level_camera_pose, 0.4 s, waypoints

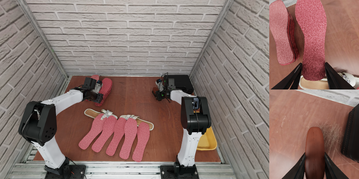R 197 752 563, -23 79 57, 93 0 37, 43. L -264 717 503, 5 86 50, 94 13 -30, 56. Camera 802, 1 78 63, 100 -1 0
R549688391477579557593500537043 L434679376505586550594513470056

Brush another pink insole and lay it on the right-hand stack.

R549688391477579557593500537028 L434679376504586551594513470045
